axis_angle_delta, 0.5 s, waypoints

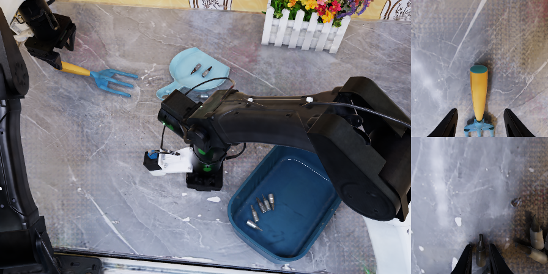R 211 40 15, -1 12 -99, 100 5 -1, 20. L 492 403 59, 11 -3 -99, 97 -23 11, 55. Camera -118 -4 726, 52 5 -85, 9 -100 -1

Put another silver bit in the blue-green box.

right position: 0.2 0.2 1.9; rotation: 0.81 -0.58 0.00 1.8; gripper: 0.0
left position: 0.0 0.0 0.0; rotation: 0.66 0.75 -0.12 0.1; gripper: 5.6
